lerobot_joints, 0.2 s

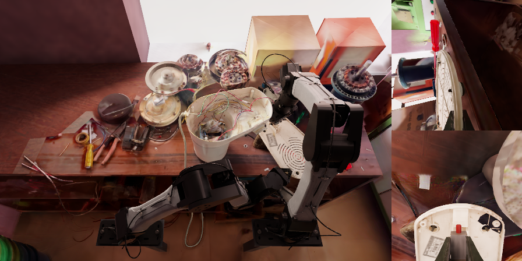R joints -3 114 85 -54 -4 -36, 402 -259 81, 12 7 -99, 54 -84 1, 18. L joints -74 142 71 51 -17 84, 206 -299 17, 52 -79 -33, -19 27 -94, 10. Camera -93 20 858, 50 2 -87, 0 -100 -2
{"right_j1.pos": -2.8, "right_j2.pos": 114.4, "right_j3.pos": 85.2, "right_j4.pos": -53.8, "right_j5.pos": -4.0, "right_j6.pos": -35.8, "right_grip.pos": 20, "left_j1.pos": -73.7, "left_j2.pos": 142.0, "left_j3.pos": 70.8, "left_j4.pos": 51.3, "left_j5.pos": -16.6, "left_j6.pos": 83.6, "left_grip.pos": 11}

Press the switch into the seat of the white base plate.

{"right_j1.pos": -3.2, "right_j2.pos": 114.5, "right_j3.pos": 83.5, "right_j4.pos": -52.2, "right_j5.pos": -3.2, "right_j6.pos": -36.2, "right_grip.pos": 0, "left_j1.pos": -73.7, "left_j2.pos": 142.0, "left_j3.pos": 70.8, "left_j4.pos": 51.3, "left_j5.pos": -16.6, "left_j6.pos": 83.6, "left_grip.pos": 0}
